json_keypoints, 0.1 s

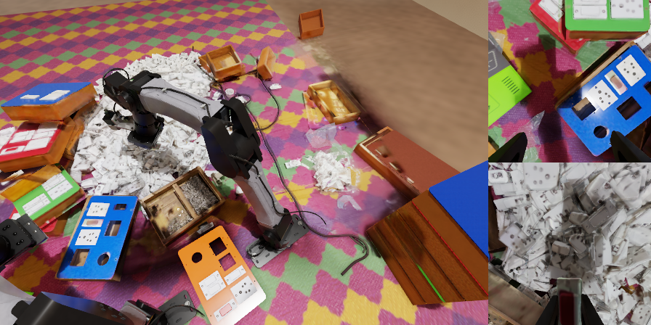R 430 -1 162, 29 16 -94, 70 -71 10, 23. L 262 335 200, 38 10 -92, 27 -96 0, 82. Camera -108 3 707, 47 -32 -82, -55 -83 0
{"right": {"points": [395.4, -19.7, 275.1, 415.6, 14.1, 159.8, 445.3, -16.1, 164.0]}, "left": {"points": [216.5, 322.6, 310.4, 275.4, 285.8, 200.0, 247.8, 384.2, 199.8]}}

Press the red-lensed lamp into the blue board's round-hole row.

{"right": {"points": [386.4, 17.3, 275.0, 410.8, 42.7, 159.5, 429.8, 23.8, 162.5]}, "left": {"points": [195.4, 320.6, 325.4, 258.9, 289.8, 215.7, 223.5, 385.7, 215.9]}}
